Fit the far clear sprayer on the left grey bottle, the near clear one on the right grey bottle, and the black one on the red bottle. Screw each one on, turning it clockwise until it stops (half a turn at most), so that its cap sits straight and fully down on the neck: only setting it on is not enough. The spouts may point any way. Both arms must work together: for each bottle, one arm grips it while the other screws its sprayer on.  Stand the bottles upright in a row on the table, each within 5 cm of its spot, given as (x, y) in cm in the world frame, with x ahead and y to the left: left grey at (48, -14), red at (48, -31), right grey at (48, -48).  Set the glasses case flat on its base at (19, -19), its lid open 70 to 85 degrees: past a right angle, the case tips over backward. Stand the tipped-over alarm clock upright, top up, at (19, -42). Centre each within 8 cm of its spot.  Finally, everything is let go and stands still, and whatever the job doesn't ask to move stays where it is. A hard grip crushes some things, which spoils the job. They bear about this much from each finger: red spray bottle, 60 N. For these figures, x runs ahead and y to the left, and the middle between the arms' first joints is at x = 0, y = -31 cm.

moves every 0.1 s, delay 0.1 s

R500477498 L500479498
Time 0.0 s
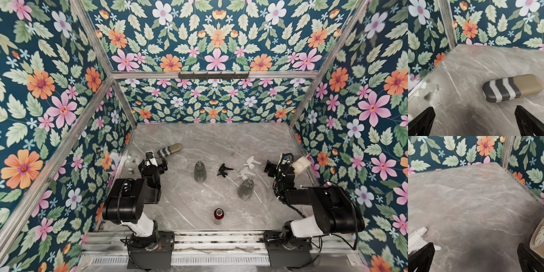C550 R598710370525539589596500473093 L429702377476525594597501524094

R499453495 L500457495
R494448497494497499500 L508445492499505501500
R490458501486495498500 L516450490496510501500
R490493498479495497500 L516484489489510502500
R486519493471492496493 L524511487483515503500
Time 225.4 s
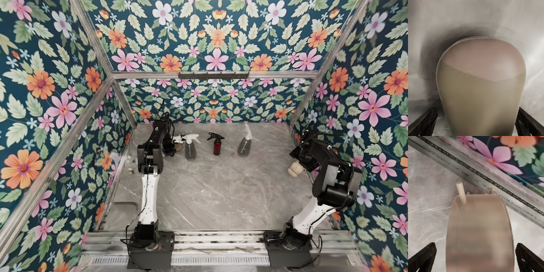C550 R633710369532594516553497415089 L445727406503600500541499409088

R498505495499499502493 L509497491497499498493
R498505494498499503486 L509497491497499498486
R498506494498499503486 L509497490497499498486
R497506494498499503486 L509497490496499498486
R497506494498498503486 L508497488496499498486
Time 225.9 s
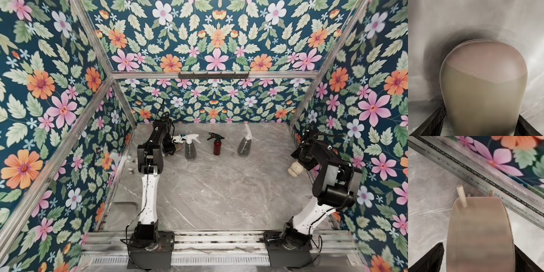C550 R633710370532593517553497415070 L445727407504600501541499409069

R497506494498498503486 L508497488496499498486
R497506494498498503486 L508497488495499498486
R497506494498499503486 L508497487495499498486
R497506494498499503486 L508497487495499498493
R497505494498499503493 L508497487495499498493
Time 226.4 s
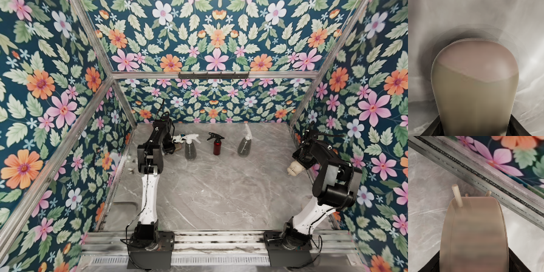C550 R633710370532593517553497415054 L445727407504600502541500409056

R497505494498499503493 L508497487495499498493
R497492494498499503493 L508487487495499498490
R497478494498499503490 L508478487495499498490
R498465495499499502490 L508469489496499498490
R499454497 L506463492497499498490
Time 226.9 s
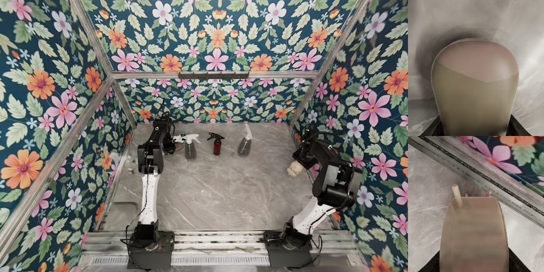C550 R633708369530594515553496415054 L446725407504600501541499409056

R499464495 L504469491497499499490
R498476492 L503480487495499499490
R497485491 L503492484493499499490
R498488493 L503494485493499499490
R499487496 L503492489495499499490
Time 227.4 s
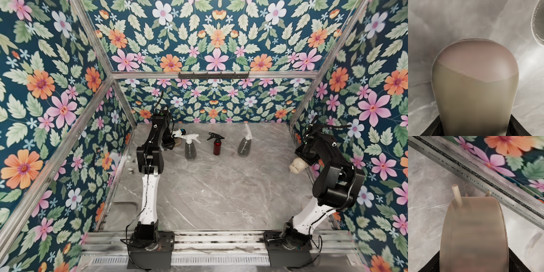C550 R633701369530594514553496415054 L447715407504600502542500409056

R500487498 L503492490495500499490
R500486498 L503495490495500499490
R500486498 L503499489494500499490
R500486498 L503502488494500499490
R500486499 L503503489495500499490
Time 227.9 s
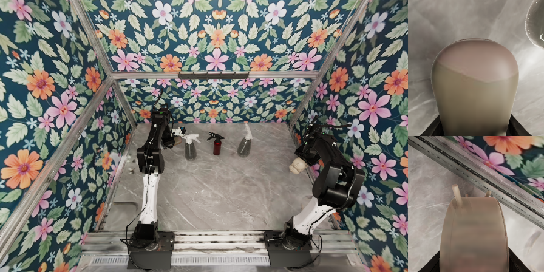C550 R633701368530595513553495415054 L447712407504600503542501409056

R500486499 L503502490495500499490
R501487499 L503502490495500499490
R501488500 L503500492496500499490
R501489500 L503500492496500499490
R501489500 L503501492496500499490
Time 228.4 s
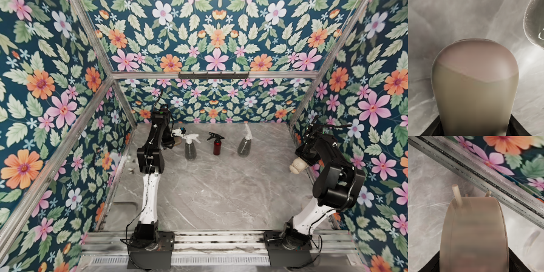C550 R632700368530595513553495416054 L447712407504600502542500409056

R501489500 L503502492496500499490
R501489500 L503502492496500499490
R501489500 L503502492496500499490
R501490500 L503502492496500499490
R500493500 L503502492496500499490
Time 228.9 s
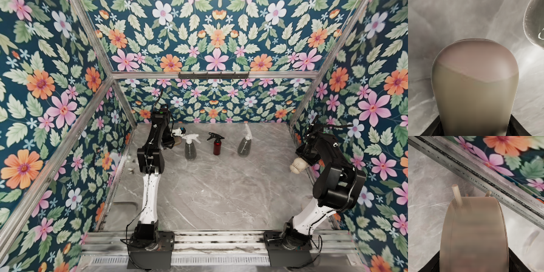C550 R633698368530594515554497416054 L447712407504600501542499409056

R500498500 L503502492496500499490
L503502493497500499490
L502501495
L501501497
L501499498
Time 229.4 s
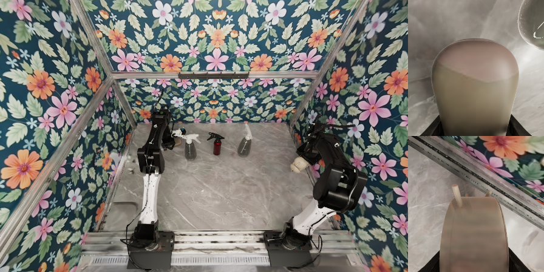C550 R633697368530594516554497416054 L447713405505600498542496409056

L501498499
L500497499
L500497499
L500497499
L501497499
L501497499
L500497499
L500496500
L501496500
L500496500
L500496501
R486503493499498501490 L499496486501495500490
R473505486499496501490 L498496471501491500490
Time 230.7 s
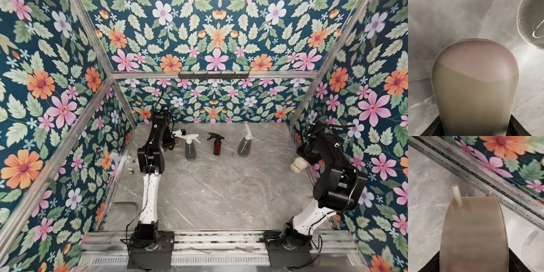C550 R633697368530594516554497416054 L447714404505600497542495409056

R463507479499495500490 L496490462503487500490
R456507477500494500490 L497476474511485500490
R458506480502495500490 L498472481515484501490
R462507481502497499490 L499479479513484501490
R463508481502498499490 L502488474510484501490
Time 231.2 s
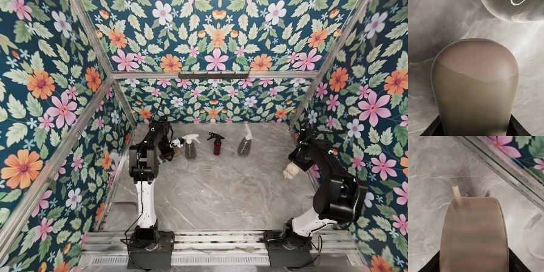C550 R618699360527595517561497421054 L446716385505599491555489417056

R462509481501498499490 L506493472509484501490
R464509480501498498490 L509494471509484501490
R465509479501499498490 L513494472509483501490
R465510477501499498490 L514495473509483501490
R466509477501499498490 L515497475508483501490
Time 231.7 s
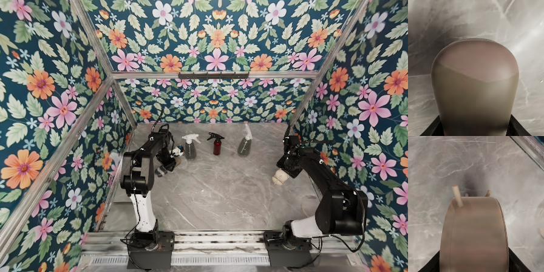C550 R601701353524595520568498427054 L450717368506600492569491428056

R467510476501499497490 L515499473507483501490
R467510476500500497490 L515499472507482502490
R469511475499500497490 L515500472507482502490
R479515479499502497490 L517499473507481502490
R489518482499503496490 L518500473507481502490
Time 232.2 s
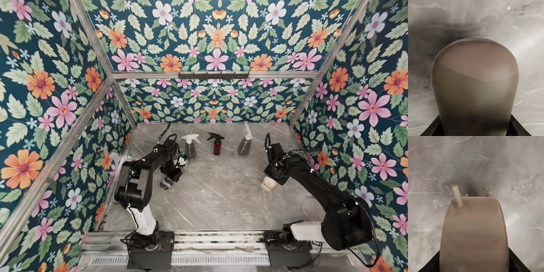C550 R584703346522595524574500433054 L458720353505600494580492441056

R496520486499504496490 L519500474507481502490
R499519491500504496490 L522499476507480501490
R502518496501503497490 L525498478507479501490
R504518498501503497490 L526497480506479501490
R504515498501502496490 L529497481506479501490
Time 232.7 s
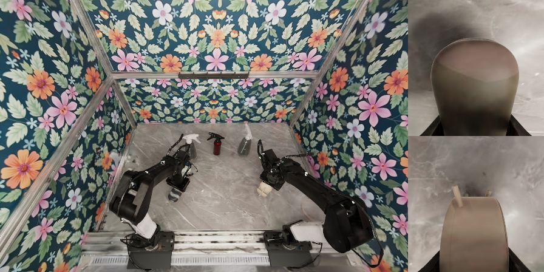C550 R581709342522595522573499432054 L468721340505600496589494456056

R505511498500502496490 L530496482506479501490
R505511497499502496490 L529496483506479501490
R504510495499502496514 L520503489506482501490
R504509495498502496510 L512511494505484501490
R504509494498502496531 L503517500505488501490
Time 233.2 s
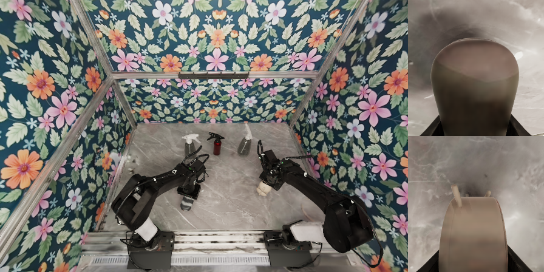C550 R581709343522594524573500431061 L482722331505600498596495471056

R505507493497501496523 L498520504505492502490
R501494490497501496514 L496514505505495502490
R497480486498501496500 L497507506505497501490
R494468484500497492500 L497500507505498501514
R494463482502495488500 L496499505504499501515
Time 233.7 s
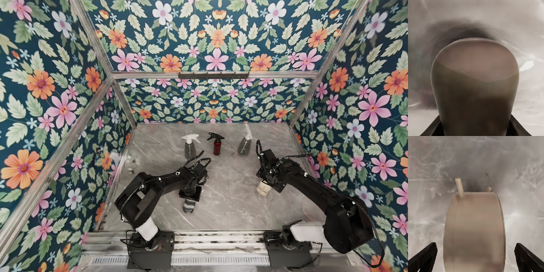C550 R579706343522594525574501432087 L483727330505600499598495479057

R500475482500496487500 L495499504504499502512
R504482481500496484500 L495498504504499502500
R507485482501495482500 L495497504504499502500
R506486485502495484500 L495497504504499502500
R507484489504496485500 L495495504503499502500
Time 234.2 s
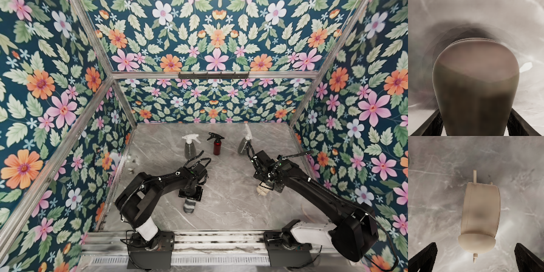C550 R574696338529590532581494441087 L483727330505600499598495480069

R508485492504497486500 L495493504502499502500
R506487492503497486500 L495492504
R506488493503497487500 L496491505
R507490494503498488500 L496491504502500502500
R508493495497487484500 L496489503501500502500
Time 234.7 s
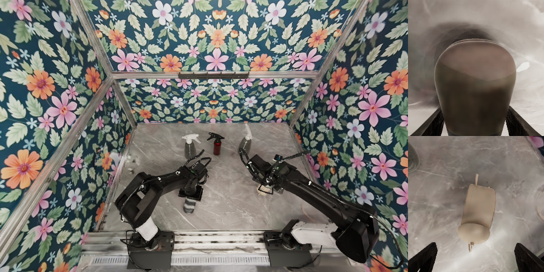C550 R573691336536585538584488447087 L483726330504600499598496480069

R509496496490476480500 L496487504500500502500
R509497497486468478500 L496488503
R508498498481458473500 L495491502
R507498498477450470500 L494494501
R507498498474443467500 L494496501
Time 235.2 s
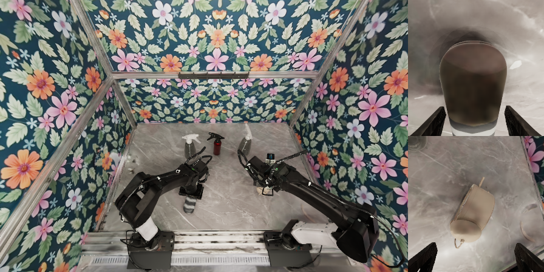C550 R574690335539583540592464485087 L483723331503600497598497480070

R506498498472440465500 L495496502
R506499498472438465500 L496496503
R506499498471438464500 L496496503
R505499498471437464500 L496496504
R505499498471437464500 L496496503
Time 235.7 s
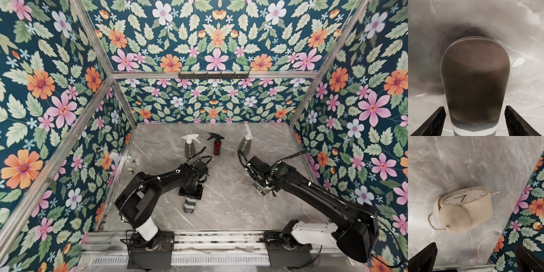C550 R575690334538583540564445553087 L483723330503600497598497480070

R505499498470437465500 L497496503
R504500498470437465500 L497496503
R504500498470437465500 L497496503
R504500498470437465500 L497496503
R504500498470437465500 L498496503
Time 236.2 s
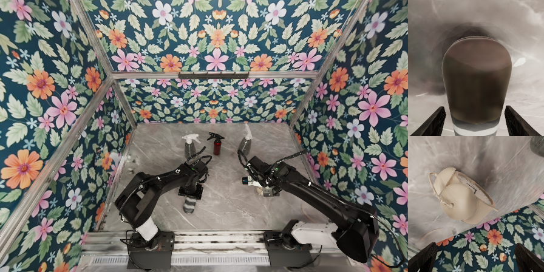C550 R577689334538583541488461591087 L483723330502600497598497480070

R504500497470437465500 L498496503
R504500497478454473500 L498497503
R504500497485471482500 L498498503
R504501497492484489500 L498498502
R504501497495491492500 L498498502
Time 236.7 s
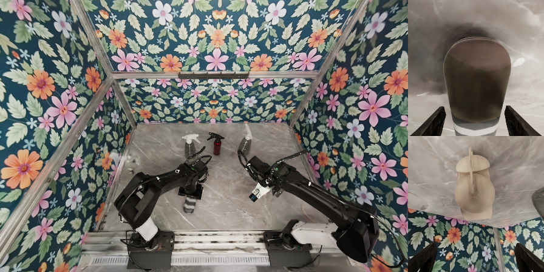C550 R578688335538583540432495573087 L483723331503600497598497480070

R504501497497495494500 L498498502
R504501497498497495500 L498498502
R504501497498498496500 L498498502
R504501497498499496500 L498498502
R504501497498499496500 L498499502
